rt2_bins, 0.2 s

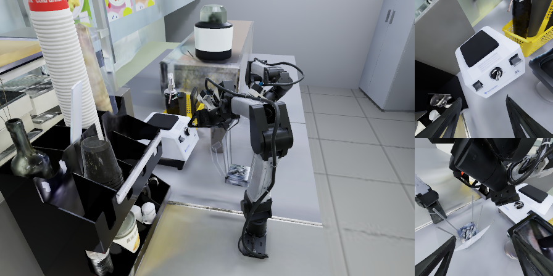R 76 -84 236, 63 66 -40, 75 -65 10, 92. L 267 -20 216, 79 -23 -57, -50 -77 -39, 70. Camera 21 929 777, 18 -83 -54, -98 -21 0

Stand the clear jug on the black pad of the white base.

0 127 130 126 138 141 121 0 118 139 138 134 122 119 60
